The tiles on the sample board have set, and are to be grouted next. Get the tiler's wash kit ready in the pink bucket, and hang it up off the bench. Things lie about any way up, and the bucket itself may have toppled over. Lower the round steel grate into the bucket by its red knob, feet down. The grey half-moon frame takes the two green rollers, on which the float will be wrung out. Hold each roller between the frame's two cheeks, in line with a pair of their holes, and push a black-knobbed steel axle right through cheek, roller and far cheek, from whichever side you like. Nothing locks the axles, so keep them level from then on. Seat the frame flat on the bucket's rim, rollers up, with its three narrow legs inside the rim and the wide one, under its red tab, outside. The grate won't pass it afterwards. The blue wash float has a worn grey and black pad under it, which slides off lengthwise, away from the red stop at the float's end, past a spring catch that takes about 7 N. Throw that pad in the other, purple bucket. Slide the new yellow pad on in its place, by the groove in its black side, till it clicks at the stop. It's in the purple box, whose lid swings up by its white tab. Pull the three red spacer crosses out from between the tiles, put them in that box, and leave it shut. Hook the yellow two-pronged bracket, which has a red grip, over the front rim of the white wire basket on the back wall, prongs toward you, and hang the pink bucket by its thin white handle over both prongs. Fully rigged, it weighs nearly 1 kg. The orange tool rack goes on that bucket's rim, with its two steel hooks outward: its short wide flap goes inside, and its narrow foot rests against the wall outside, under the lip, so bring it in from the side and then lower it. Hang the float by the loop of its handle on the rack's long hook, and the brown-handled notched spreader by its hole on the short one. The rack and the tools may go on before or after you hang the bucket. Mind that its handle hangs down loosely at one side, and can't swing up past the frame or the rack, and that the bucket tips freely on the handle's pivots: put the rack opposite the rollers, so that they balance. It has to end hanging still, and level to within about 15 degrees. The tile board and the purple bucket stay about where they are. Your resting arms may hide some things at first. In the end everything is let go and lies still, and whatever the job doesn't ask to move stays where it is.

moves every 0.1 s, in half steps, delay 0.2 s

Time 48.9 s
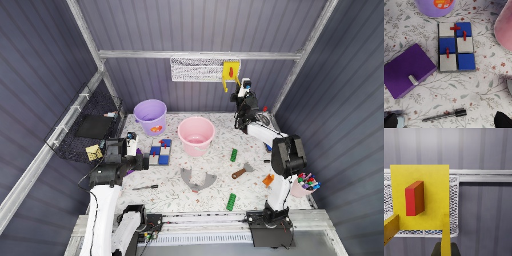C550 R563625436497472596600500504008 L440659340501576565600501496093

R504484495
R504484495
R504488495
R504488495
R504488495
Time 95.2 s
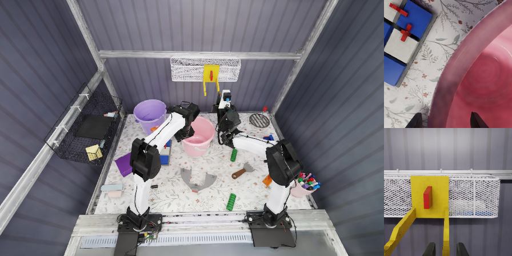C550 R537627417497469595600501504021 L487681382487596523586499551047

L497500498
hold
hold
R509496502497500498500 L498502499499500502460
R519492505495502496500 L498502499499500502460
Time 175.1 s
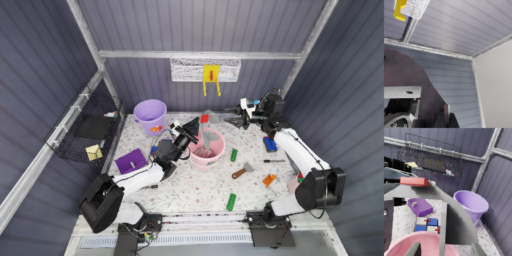C550 R537625375401505514512478597047 L508623368555460573448415492005

L490466497506498492496
L492468497506498492496
L491470498505498494496
L493472499503498492496
L493472499503498492496
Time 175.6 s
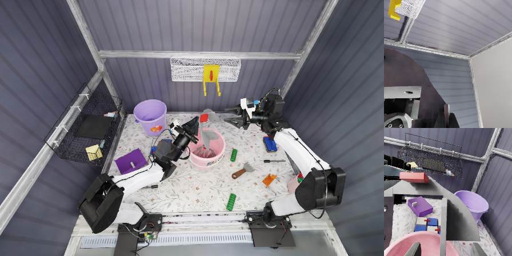C550 R537625375401505514512478597047 L507621367554458573446416491005

L493472499503498492496
L494472498504498495496
L494474498504498495496
L494474498504498495496
L496474499502500494496
L494474501502500494496
L494474501502498494496
L493474499504498495496
L493476499504498495496
L494476501502498494496
L493476499502498494496
L493476499502498494496
L494476501504498495496
L494476501504498495496
L494476501504498495496
L494476501502498494496
L493476499502498494496
L494478501
L496482499
L496484499
L496484499
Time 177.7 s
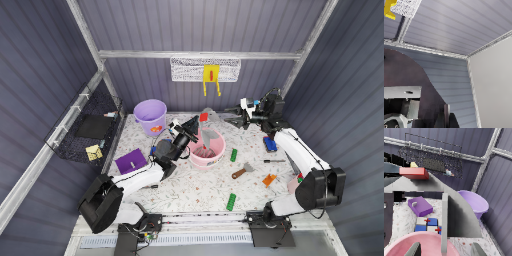C550 R537625375401505514512478597047 L507620367553456573445417490005

L496484499
L496484499
L496484499
L496484499
L497486500
L499492502
hold
L502504501
L502506501
L502506501
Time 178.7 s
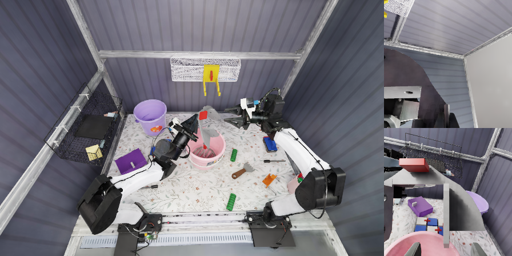C550 R537625375401505514512478597047 L506617367551454573444418488005

L502506501
R493498502 L502506501
R488496503504500501500 L502506501
R471496505 L502504501
R461498508 L502506501
R456498511500504503500 L502504501
R460494512500506503500 L502506501
R475492513500506503500 L502504501
R479492511500506503500 L502504501
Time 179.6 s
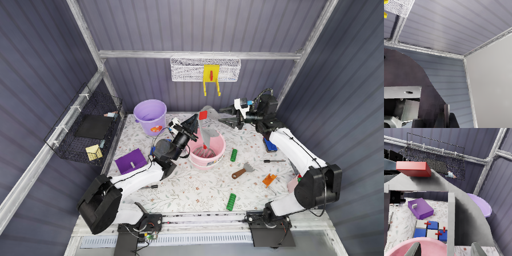C550 R530625375401505512510477597047 L506617367551454573443418489005

R483492512 L502504501
R483492509 L502506501
R484492508 L502504501
R484494508 L502504501
R488496509 L502504501
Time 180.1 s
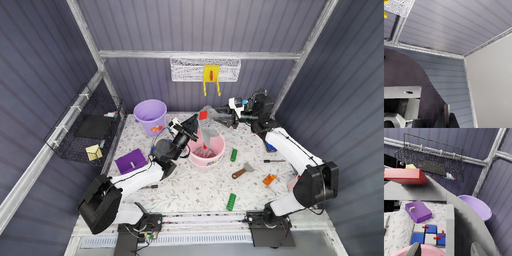C550 R525625375401505513512477597047 L506617367551454573444418489005

R491498508 L502504501
R494498508 L502504501
R496500505499502502500
R498504503497502500500
R498504503
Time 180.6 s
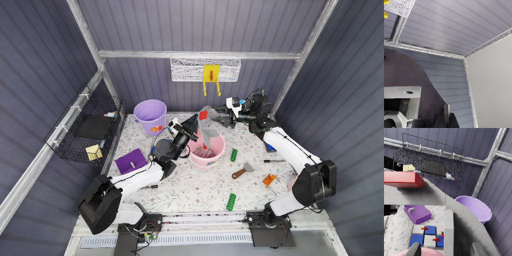C550 R523625376401505513512477596047 L506617367551455573444418489005

R499504502
hold
hold
hold
hold
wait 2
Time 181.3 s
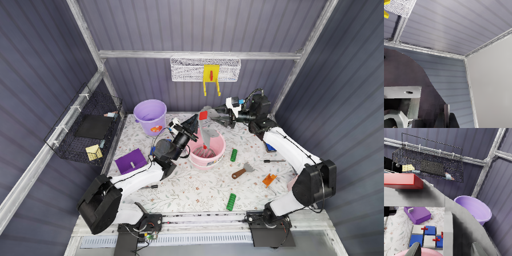C550 R523625376401505514512477596047 L506618367552455573444418489005

hold
hold
hold
R500504500
R500504500
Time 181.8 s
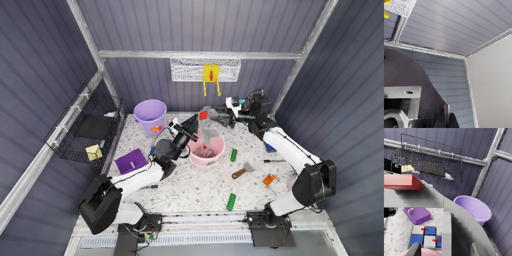C550 R523625376401504514513477597047 L506618367552455573444418489005

hold
R500504500498500499460
R500504500498500499460
R500504500498500499474
R500504500498500499494
R500504500500498500494
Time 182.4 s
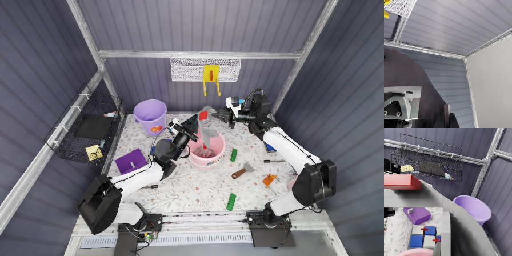C550 R523625377401504515513478597007 L507618367552455573444418489005

R500504500500498500494
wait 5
L500500500500500500520
L500500500500500500520
L500500500502500501515
R501494498 L504502498
R501494498 L504500498
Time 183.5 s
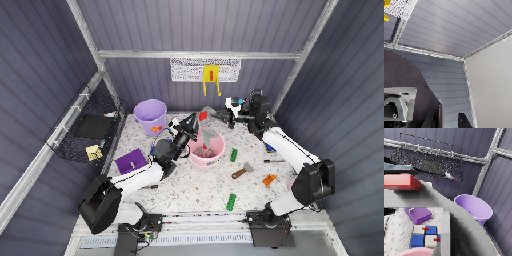C550 R523626377401505514513479597007 L506618368550455574443418489023

R500494497 L504500498
R501494498 L504500498
R501496498 L504502498
R501494498 L504500498
R501494498 L504500498
R501494498 L504502498
R501496498 L504502498
R500494497 L504500498
R500494497 L504502498
R501496498 L504500498
R501496498 L504500498
R501496498 L504502498
R501494498 L504500498
R501496498 L504500498
R517484495504502498494 L501504493
R533474493506504499494 L499506489
R559478496501508496494 L490514477
R582480499497512490494 L485522468
R577478499497514490494 L479516471
R583482501493516489494 L469506468
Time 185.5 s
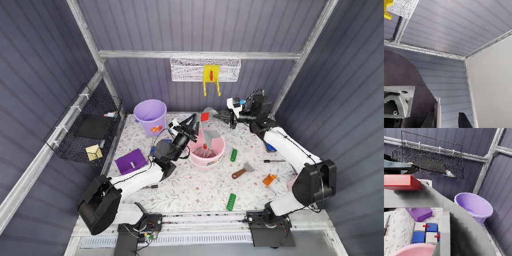C550 R526627377401507514513480597007 L506620366552456573444417491024

R581488495490514487494 L466512466
R567482489492510491494 L474530475
R570482489489514489494 L474540485494494511500
R570492491484516485494 L470542489495492516500
R554488489489512489494 L477540494495492516500
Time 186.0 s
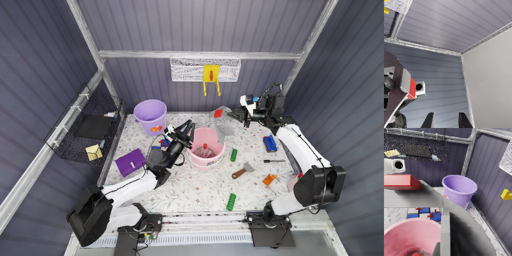C550 R543629382405516526524485596007 L501620359551452571442419488024

R548496497484516485494 L479550507492490529500
R543512503476520481494 L481562521488488544500
R533518513471528475494 L475566526488486557500
R526522518469532471494 L475568526487486561500
R501528518468534470494 L481574528487486566500
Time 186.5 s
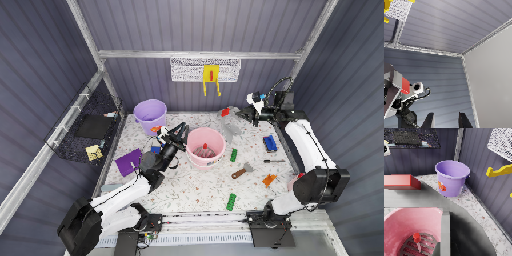C550 R553630383412530536535492593007 L493620357551456574451414483024

R486530522468536470494 L482576529485488567500
R465532518468538473494 L481570528485488567500
R461528523470542474494 L476566524485488567500
R461524523473542476494 L474566523485488567500
R460520525476542479494 L471568523485488567500
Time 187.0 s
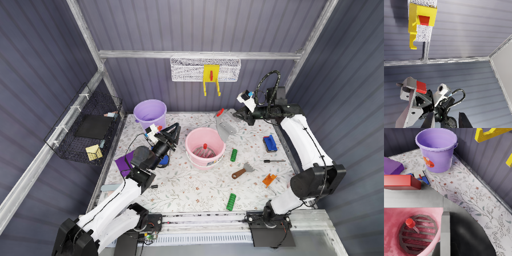C550 R548638387427554542550499587007 L486626360554476581484403482024

R464520520479540481494 L470572522484488566500
R464518517482538484494 L468570521485488564500
R468514515485534486494 L465568518485488564500
R469510514487532487494 L462564519488488564500
R470508509489530489494 L461562518488488564500
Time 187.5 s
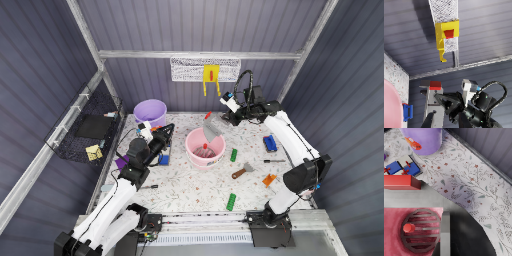C550 R538645389443569544563502578007 L480632364551496586516402486024

R469506507490530490494 L458562518488488564500
R471508505490528490494 L457562519486486563500
R471506505492528491494 L454562520486484563500
R473508505492526491494 L454562520486484560500
R476508501493524492494 L451558520487482559500
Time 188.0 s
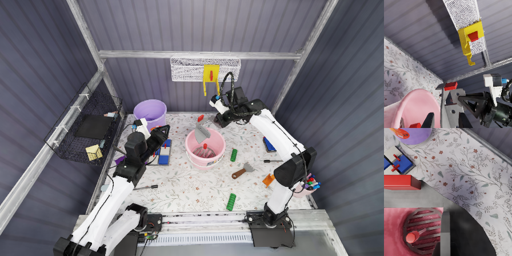C550 R529652390458579544573501568007 L472638367542515590551414491024

R480506500493524492494 L454552517489484553500
R484502500495522493494 L459546514490486545500
R487498500498518496494 L463538512490488535500
R493494499500516497494 L470532509492490527500
R493492499498514499494 L475528509491492521500
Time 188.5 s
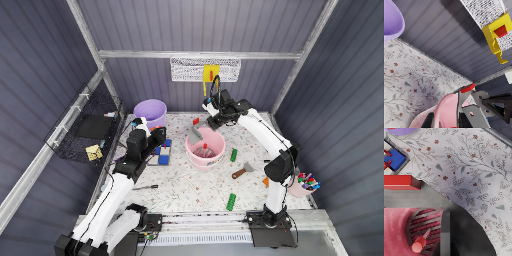C550 R523658389468585542579500561007 L467643369530527591571430497024

R492492501500514500494 L479528507491494518500
R490490503500512500494 L481526505490494515500
R493492499500512500494 L482524506493494512500
R493490499500510500494 L483520505493494509500
R497486500502508501494 L485520506493494509500
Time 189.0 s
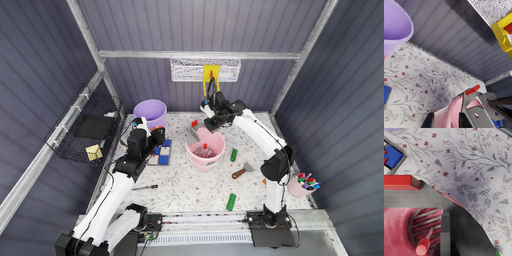C550 R522661388472587540581499558007 L465645369527529592576435498024

R498482503503506502494 L485520506494494508500
R499480504505506504494 L486520505494496508500
R499478504505506504494 L486520505494496508500
R499478504505506504494 L486520505494496508500
R498478503506506502494 L489520504492496507500
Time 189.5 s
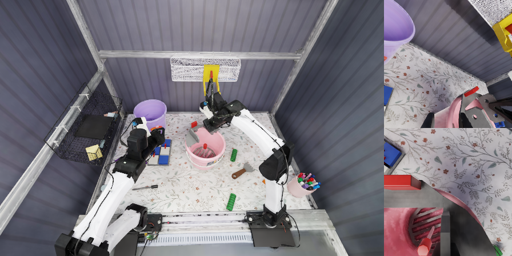C550 R521662388473588540582499557007 L465645369526529592576435499024

R498478503506506502494 L489520504492496507500
R498478503505504504494 L489520504492496507500
R498478503505504504494 L489520504492496507500
R499478504505504504494 L489520504492496507500
R499478504505504504494 L489516504495496506500
R499478504505504504494 L492510501496498505500
R499478504505504504494 L494504501
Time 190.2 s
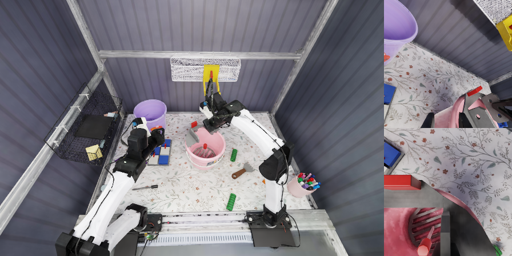C550 R521662388474588540582499557007 L464647370525532591577437501024

R499478504505504504494
R499480504505504504494
R499488502
R500494500
R500494500
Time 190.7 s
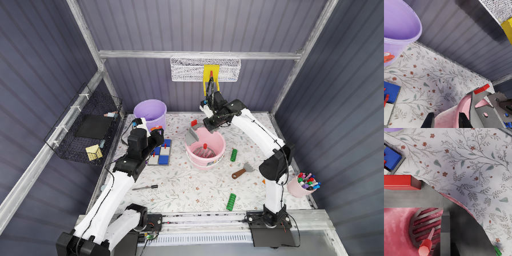C550 R521660388473587542583499556007 L463647370524533591578438502024

R500494500
R500494500
R500494500
R500494500
R500494500
R498494499
R498494499
R498496499
R498496499
R498496499
R500500500
R500502503500502500494
R500510503
R502518504
R503528505499502502494
R505536504
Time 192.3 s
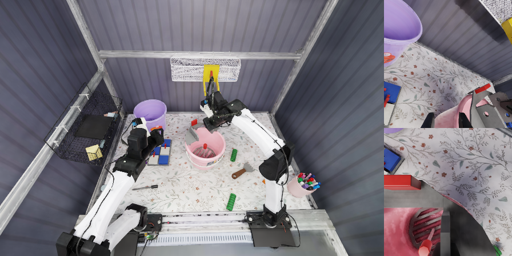C550 R521660389474587542584499554007 L463647370524533591579438502024

R505522504
R502508504
R499498504506502505494
R502502501505502504494
R503502500503502505494
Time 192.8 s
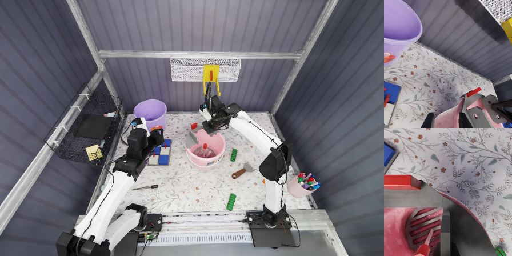C550 R521667389475588540584499554007 L463647370524533591579438502024

R507504501505502504494
R506504502
R506506502
R506508502
R507508501
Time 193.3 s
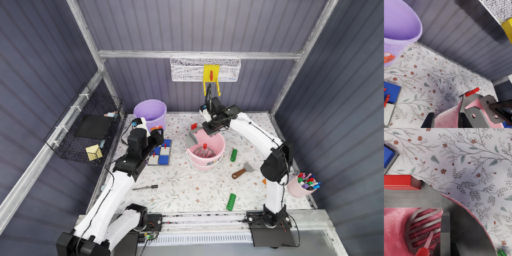C550 R521668389474588541584499554007 L463647370524533591579438502024

R507506498
R507506498
R508506499
R508506499
R508506499
R507506498
R507506498
R506506499
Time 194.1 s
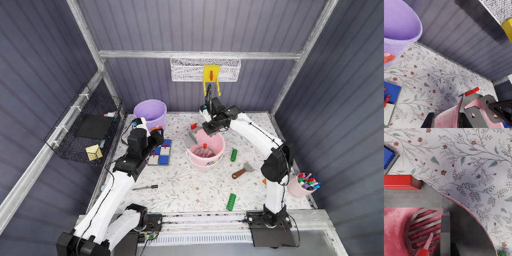C550 R521668389474587542584499554007 L463647370524533591579438502024

R506506499
R506506499
R506506499
R506506499
R503506500
R501506498
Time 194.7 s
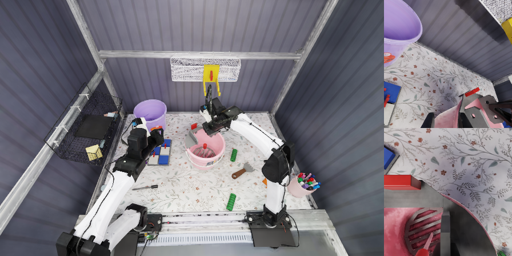C550 R521668389474587542584499554007 L463647370524533591579438502024

R501504498
R501506498
R501504498
R501506498
R501506498
R501506498
R501506498498500499516
R501506498498500499516
R501504498498500499513
hold
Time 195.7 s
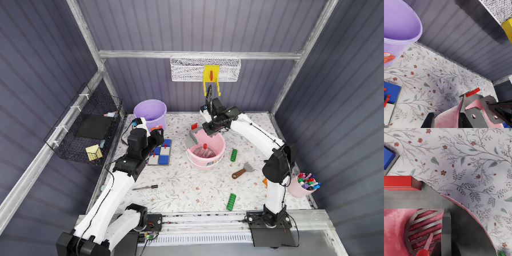C550 R521669389474587543584499554015 L463647370524533591579438502024

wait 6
R502492497 L492488501501498506500
R504484495 L483478502503498510500
R505472491 L465456503505498519500
R504462488 L452444503505500527500
R507462485 L456450501502502530500
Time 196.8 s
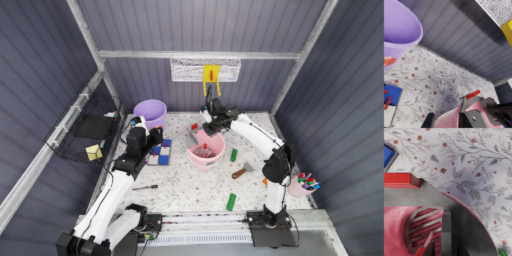C550 R522668388474587542584499554022 L461645370522532592580440502024

R508458483502498501500 L458452498500506533500
R509452482 L460460496497508536500
R508444481 L454456497497506536500
R505448484 L474474495496508528500
R490448480505496507511 L477474494496508528500
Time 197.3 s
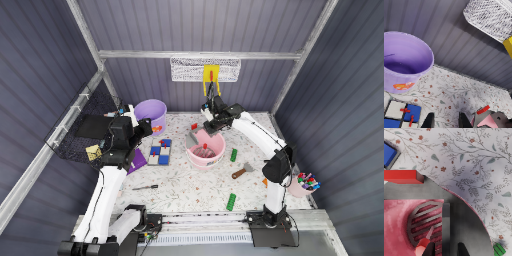C550 R523664387475588541584499554022 L449630372513531594589454503024

R477448474507494511511 L471470495497508530500
R468444473509492512506 L463460499498506532500
R448436469514488518500 L467460497501506528500
R433434468517486524500 L475470496497508526500
R421432468519484528500 L477476497496508525500
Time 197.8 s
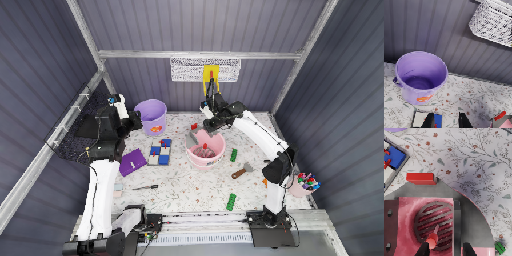C550 R520658384471586542583500556032 L440619372507530595596471503024

R438444479516488525500 L488488499496506518500
R436452478514486524500 L496498499496506512500
R431458474513484525500 L500504497495506509500
R416458465513480525500 L496496499497506508500
R429460467511482521500 L498496499498504506500
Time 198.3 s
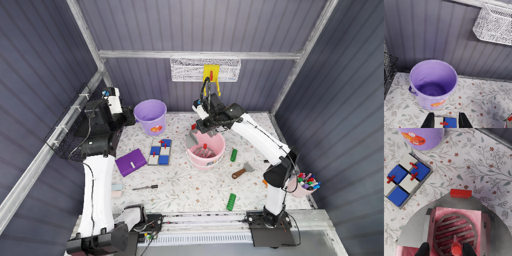C550 R508651379459579546578504562032 L435614372504531595598482501024

R428464466511480521500 L501500498499504504500
R426470468511478521500 L506506499
R414474461513474523500 L506506499
R430480466511478519500 L506506499
R429490464509476515500 L506506499
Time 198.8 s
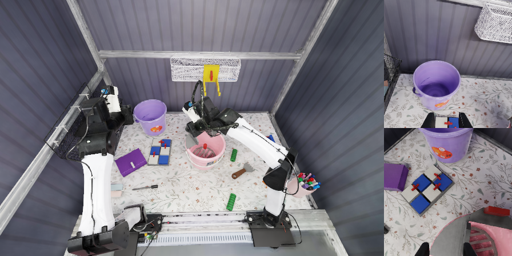C550 R495648373447572544570508571032 L434612372504531595599486501024

R426500465510474513500 L506506499
R415510459511468511500 L506506499
R430516466509472507500 L506506499
R432534470508472503500 L506506499
R431548471507472501500 L504506498
